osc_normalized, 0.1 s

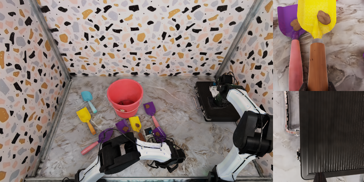R 396 -405 123, 30 -17 -94, 1 -98 18, 0. L 197 13 53, 67 40 -63, 41 -90 -15, 22. Camera -132 58 876, 65 0 -76, 0 -100 0

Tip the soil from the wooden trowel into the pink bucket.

[0.000, 0.000, 0.000, 0.000, 0.000, 0.000, 1.00, -0.022, 0.001, 0.046, -0.013, 0.008, -0.013, 1.00]
